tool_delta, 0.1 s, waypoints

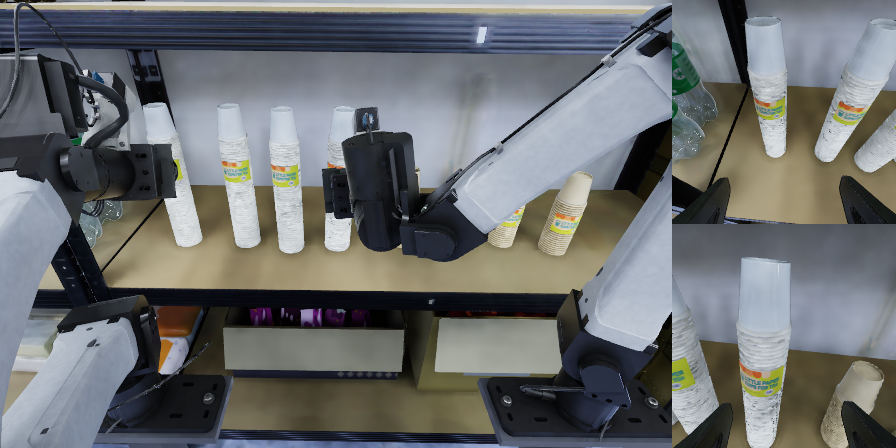R 41 238 524, -7 10 99, 99 -7 7, 78. L -270 209 467, -7 39 92, 100 0 7, 78. Camera 430, 0 53 84, 100 -1 0

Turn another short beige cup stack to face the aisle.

R482534491512495504501 L500500500500499500501
